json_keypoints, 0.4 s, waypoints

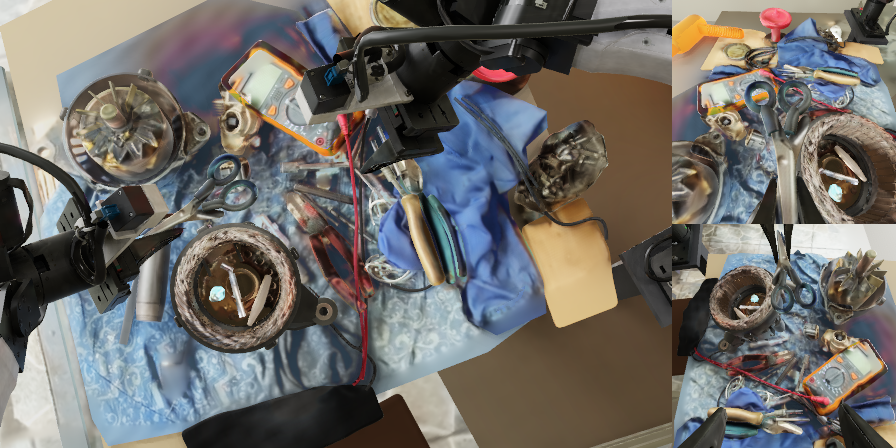R 280 -55 215, 1 66 -75, 99 -9 -6, 76. L 293 149 149, 0 -84 -54, -100 -2 4, 11. Camera 85 69 1036, 15 -8 -99, -47 -88 0
{"right": {"points": [278.2, -133.5, 305.8, 232.3, -50.4, 218.1, 327.8, -58.8, 212.7]}, "left": {"points": [293.5, 250.1, 213.6, 277.2, 148.7, 149.6, 308.6, 149.3, 148.4]}}

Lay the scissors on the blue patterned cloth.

{"right": {"points": [272.9, -168.9, 360.2, 229.7, -83.5, 273.4, 325.6, -89.7, 272.7]}, "left": {"points": [273.3, 316.0, 219.0, 287.9, 216.4, 152.9, 307.2, 221.8, 152.0]}}
